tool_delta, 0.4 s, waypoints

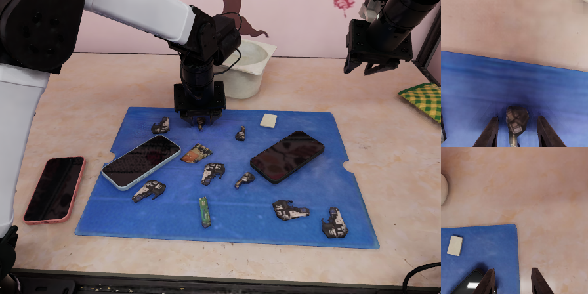R 270 296 552, -4 88 47, 99 10 -10, 35. L -43 428 558, -2 95 30, 100 -1 10, 37. Camera 445, 0 68 74, 100 0 0

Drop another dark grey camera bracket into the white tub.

R473522507496492504501 L482490520503496501478
